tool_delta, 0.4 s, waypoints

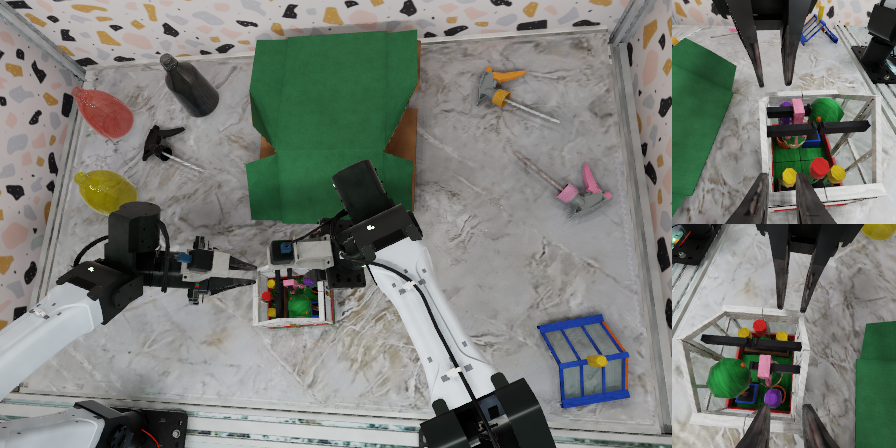R -167 710 136, -73 67 -9, -14 -1 99, 24. L -271 721 129, 91 41 -3, -2 -2 -100, 20. Camera 844, -17 95 27, 98 17 0

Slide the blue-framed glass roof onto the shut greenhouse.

R471469432480496526501 L507554438523490488507
